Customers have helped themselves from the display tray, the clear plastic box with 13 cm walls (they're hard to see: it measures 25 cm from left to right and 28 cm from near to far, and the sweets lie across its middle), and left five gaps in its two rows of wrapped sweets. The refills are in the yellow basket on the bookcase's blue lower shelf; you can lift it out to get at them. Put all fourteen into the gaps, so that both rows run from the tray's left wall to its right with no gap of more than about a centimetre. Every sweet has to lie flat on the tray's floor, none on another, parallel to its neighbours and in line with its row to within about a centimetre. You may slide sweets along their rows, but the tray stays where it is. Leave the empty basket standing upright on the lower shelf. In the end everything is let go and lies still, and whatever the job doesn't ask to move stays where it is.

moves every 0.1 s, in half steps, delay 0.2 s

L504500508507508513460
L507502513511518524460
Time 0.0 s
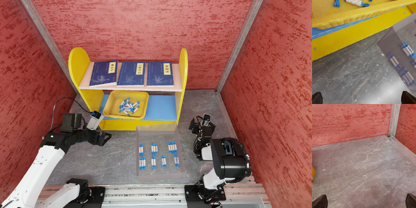C551 R568694376520523595598504479093 L430671343543574551586483452093

L509500519516526536467
L509494526520530542487
L507484531526530544493
L507480531528530544500
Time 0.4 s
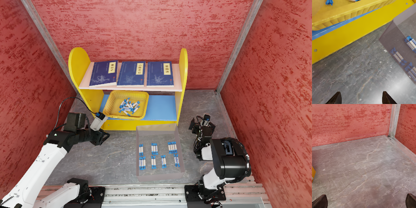C551 R568694376520523595598504479093 L432673343539578549583493445045

L506480533528530544500
L508480534528532544500
L510478535528532544500
L510476535528532544500
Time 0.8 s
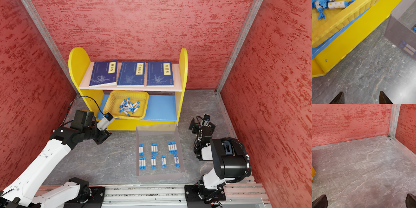C551 R568694376520523595598504479093 L434673346531580551572515432042

L512474535528530544500
L514472536528530544500
L516472534528530544500
L518470537528530544500
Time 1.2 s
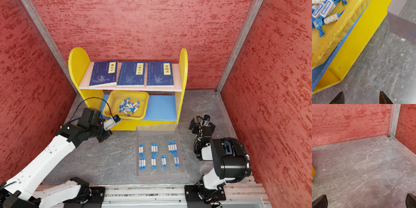C551 R568694376520523595598504479093 L437672349523581554553536423042

L520468538528530544500
L522466538528530544500
L524464539528528544500
L524464539527528542500
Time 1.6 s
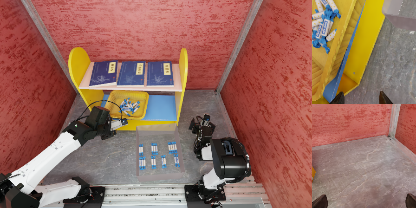C551 R568694376520523595598504479093 L442671352517579558530552420042

L515468532521520532500
L509472532518514524500
L508474530516510517500
L511476531514508515500
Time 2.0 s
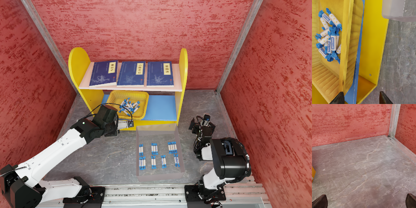C551 R568694376520523595598504479093 L445669356511576564507563423042

L514476529513508512500
L514476528511508512500
L513476527512506510500
L513476525512506510500
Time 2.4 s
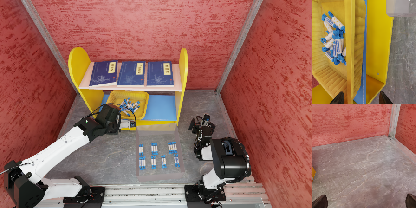C551 R568694376520523595598504479093 L447668359508575566498566425042

L511480520510504507500
L507480517507502504500
L505480512506500500500
L503480511506500500500
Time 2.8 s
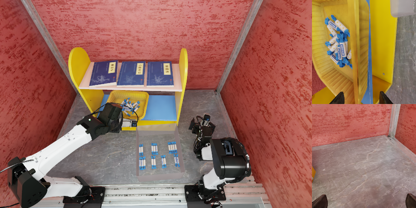C551 R568694376520523595598504479093 L448668361506574567493568427042

L503482509
L503482509
L502484507
L503492505
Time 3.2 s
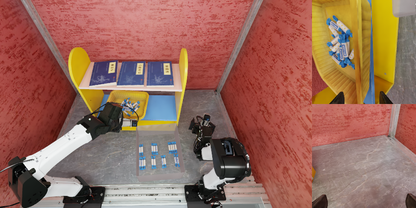C551 R568694376520523595598504479093 L448667362506573568492568427042

hold
hold
hold
hold
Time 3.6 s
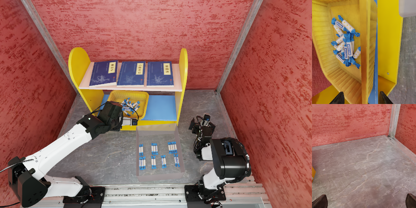C551 R568694376520523595598504479093 L448666363506572569492570429042

hold
L505510512
L511520520501502498500
L513526525
L510526522
L505526518
L502528515
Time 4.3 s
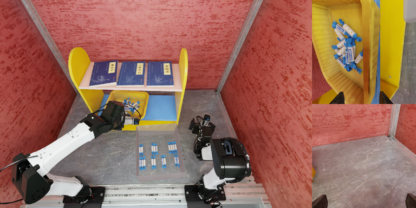C551 R568694376520523595598504479093 L450667366507571570492570429042

L498526508
L498530506
L496532505494502500500
L496536507493502502500
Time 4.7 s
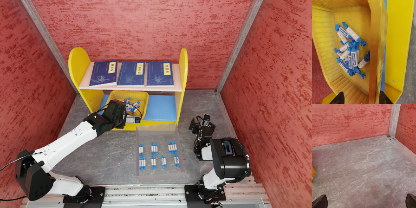C551 R568694376520523595598504479093 L452668368508570571492572431042

L494540506493502502500
L495534503493502502500
L494530498494500500500
L494524494
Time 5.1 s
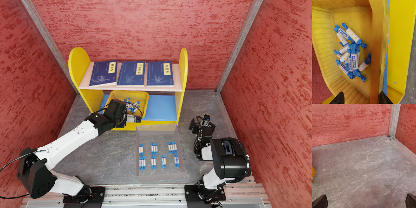C551 R568694376520523595598504479093 L452670370508570571492572431042

L494524494
L494524492494500500500
L494524492494500500500
L494522494
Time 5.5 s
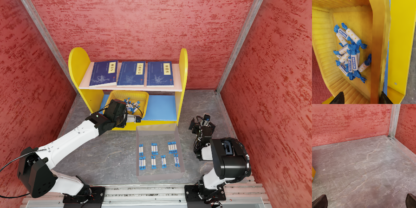C551 R568694376520523595598504479093 L452670371507570571491572431042

L495512496
L498504499
hold
hold
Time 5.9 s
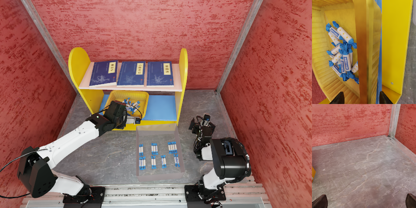C551 R568694376520523595598504479093 L451673370507572570491570429042

hold
L500500500500500500464
L498500499500500500464
L498500499500500500482
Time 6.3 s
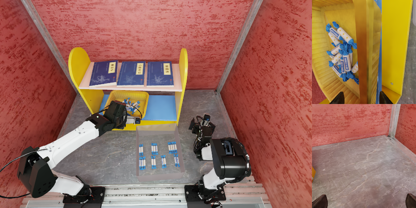C551 R568694376520523595598504479093 L451673370507572569491570429033

hold
hold
hold
hold
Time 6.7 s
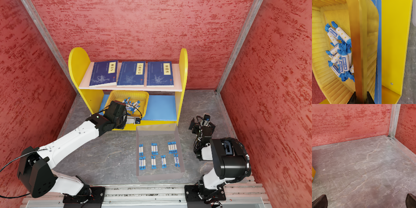C551 R568694376520523595598504479093 L451673370507572569491570429011

hold
L499488497
L500478494
L498470493
L499460489
L499462491
L500466494
L501468496
L503468497
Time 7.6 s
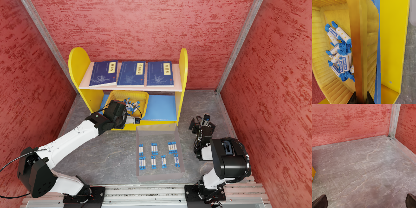C551 R568694376520523595598504479093 L451672369507573568491568428011

L503468497
L503472499
L501474503507500498490
L503478505508500496490
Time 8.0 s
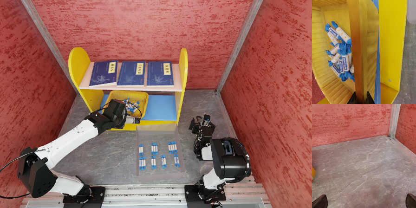C551 R568694376520523595598504479093 L450671368506574567490567427011

L506480508508500496490
L506484508508500496490
L506490508
L505494506
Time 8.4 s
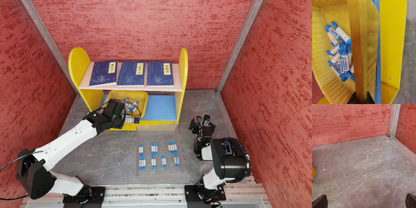C551 R568694376520523595598504479093 L450670368507573567491568427011

L505494506
L503496505
hold
hold
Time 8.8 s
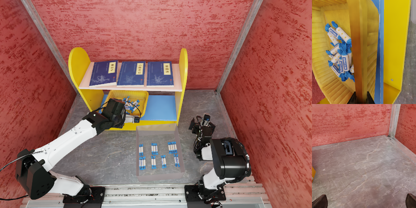C551 R568694376520523595598504479093 L451668369508572569491569428011

hold
L498504499
L498504499
L498504499
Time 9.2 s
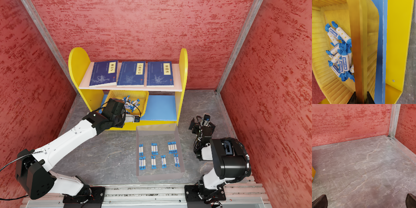C551 R568694376520523595598504479093 L451668369508571570492570429011

L499504497
L499504497
L499504497
L499502468
L498498439
L497498424
L491500414
L488508412492494504490
L484518417489492507490
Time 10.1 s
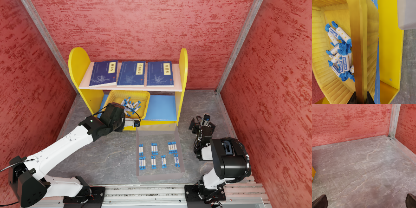C551 R568694376520523595598504479093 L453665361511569572491572432011

L481522414489492507490
L477520413489490509490
L476520417491490510490
L469522417491490510490
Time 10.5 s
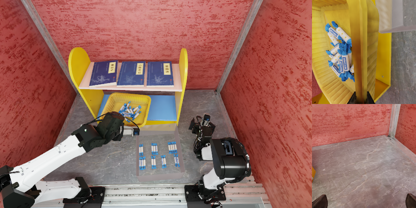C551 R568694376520523595598504479093 L454662348513568572491573432011

L462526415493488510490
L457530422492488512490
L446536424493478515490
L434542429493468515490
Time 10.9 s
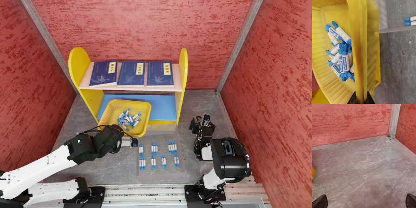C551 R568694376520523595598504479093 L454661334516569571492572432011

L430546436495464517490
L415552442497458518490
L405554447498452518490
L403552455500454519490
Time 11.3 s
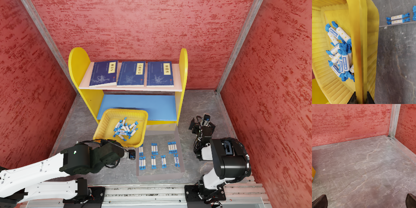C551 R568694376520523595598504479093 L451665322512571569497570429011

L406560464502458520490
L408568471506464521490
L417564478508470521490
L429568486510482522490
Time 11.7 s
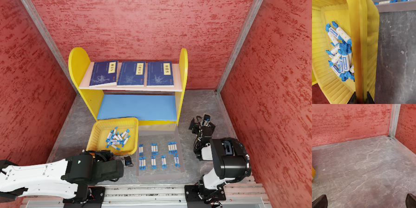C551 R568694376520523595598504479093 L444673313502574567510567426011

L440572496511490520490
L447570502510496522490
L458572506511500520490
L468572509511504518490
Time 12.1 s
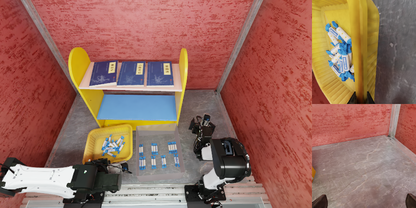C551 R568694376520523595598504479093 L438685309497574567514566427011

L470572508511506518490
L470546509512504521490
L474536511512504521490
L471532512512502521490
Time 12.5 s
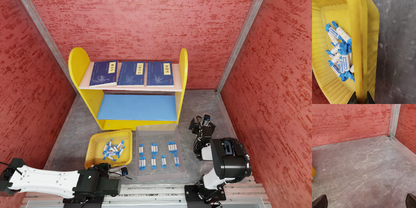C551 R568694376520523595598504479093 L436697308499574567514566426011

L464536514511502524490
L460532513513502527490
L462522513513502527490
L460518513513502527490
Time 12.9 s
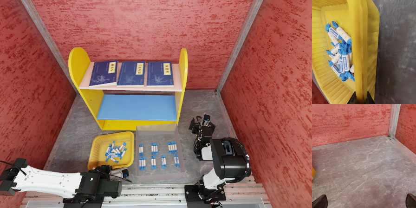C551 R568694376520523595598504479093 L438703308502574567515566426011

L460516515513500527490
L458518514511500526490
L457522512510500528490
L457524510508500528490
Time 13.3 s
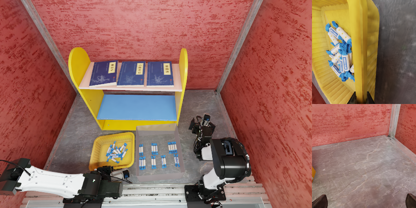C551 R568694376520523595598504479093 L438706308502573568514567428011

L458522506506500527490
L456518505504500526490
L457516503502498526490
L457514503502498526490
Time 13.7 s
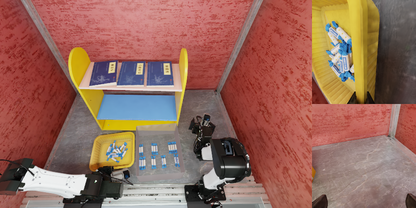C551 R568694376520523595598504479093 L438707309501571570513570429011

L457514503503498524490
L457514503501498523490
L460512502502498521490
L468508501501498517490
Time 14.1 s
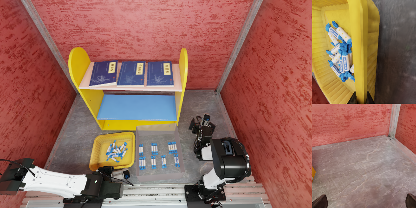C551 R568694376520523595598504479093 L437708310500571571511570430011

L477504499498498512490
L484502499500498508490
L490500499
L496498501
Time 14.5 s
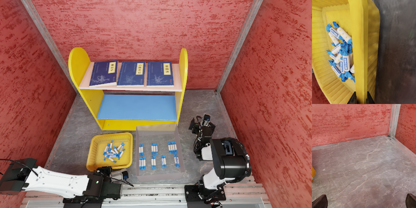C551 R568694376520523595598504479093 L434709310495570571507571430011

hold
hold
hold
hold
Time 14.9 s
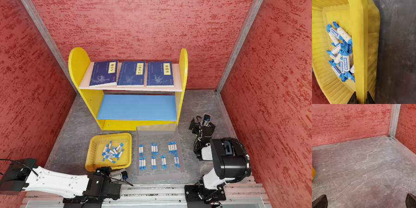C551 R568694376520523595598504479093 L433709310494570571507571430011

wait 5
L502498501500502500532
L502498501500502500532
L502498501500500500524
hold
hold
L503502497
